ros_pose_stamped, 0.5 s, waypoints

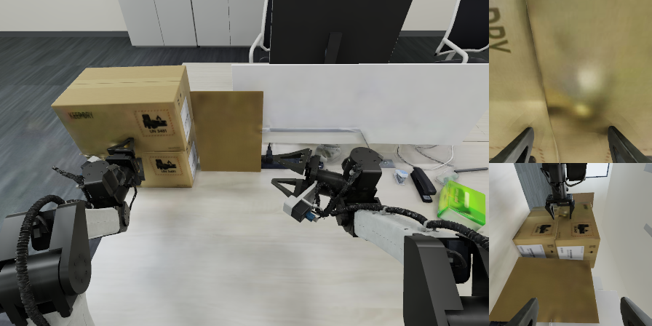R 428 -61 242, 31 95 0, 2 0 100, 75. L 553 344 184, 100 2 -1, 1 -1 100, 74. Camera 4 -4 693, 71 3 -71, 3 -100 -1
right_pose: {position: {x: 0.4284, y: -0.0613, z: 0.2422}, orientation: {x: 0.118, y: 0.699, z: 0.697, w: 0.106}}
right_gripper: {position: 0.0751}
left_pose: {position: {x: 0.5534, y: 0.3438, z: 0.1839}, orientation: {x: 0.501, y: 0.504, z: 0.506, w: 0.489}}
left_gripper: {position: 0.0742}

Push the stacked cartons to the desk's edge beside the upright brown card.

right_pose: {position: {x: 0.4282, y: -0.0612, z: 0.2421}, orientation: {x: 0.117, y: 0.699, z: 0.698, w: 0.105}}
right_gripper: {position: 0.0752}
left_pose: {position: {x: 0.5761, y: 0.3420, z: 0.1768}, orientation: {x: 0.506, y: 0.508, z: 0.497, w: 0.488}}
left_gripper: {position: 0.0750}
